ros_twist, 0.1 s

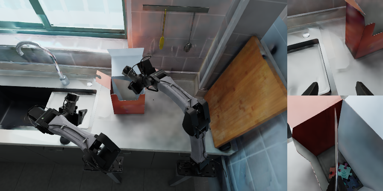R 374 130 206, 22 64 -73, 90 -43 -11, 3. L 205 360 231, 77 -26 -58, -31 -95 1, 53. Camera -171 42 967, 54 1 -84, 5 -100 2

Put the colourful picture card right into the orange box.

right_twist: {linear: {x: 0.000, y: 0.000, z: 0.000}, angular: {x: -0.03, y: -0.03, z: 0.00}}
right_gripper: {position: 0.000}
left_twist: {linear: {x: 0.000, y: 0.000, z: 0.000}, angular: {x: 0.00, y: 0.00, z: 0.00}}
left_gripper: {position: 0.053}
